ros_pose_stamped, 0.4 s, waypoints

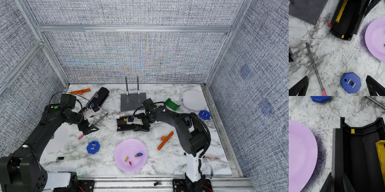R 306 -1 62, -9 69 -72, 99 13 0, 18. L 289 222 170, 28 -48 -83, -87 -50 -1, 94. Camera -126 -51 887, 65 -1 -76, -1 -100 1
right_pose: {position: {x: 0.3056, y: -0.0011, z: 0.0616}, orientation: {x: -0.612, y: -0.698, z: -0.247, w: 0.279}}
right_gripper: {position: 0.0179}
left_pose: {position: {x: 0.2889, y: 0.2221, z: 0.1703}, orientation: {x: 0.827, y: -0.481, z: 0.255, w: 0.142}}
left_gripper: {position: 0.0944}

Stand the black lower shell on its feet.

right_pose: {position: {x: 0.2984, y: 0.0005, z: 0.0601}, orientation: {x: -0.603, y: -0.702, z: -0.245, w: 0.287}}
right_gripper: {position: 0.0000}
left_pose: {position: {x: 0.2880, y: 0.2220, z: 0.1700}, orientation: {x: 0.827, y: -0.481, z: 0.253, w: 0.144}}
left_gripper: {position: 0.0948}
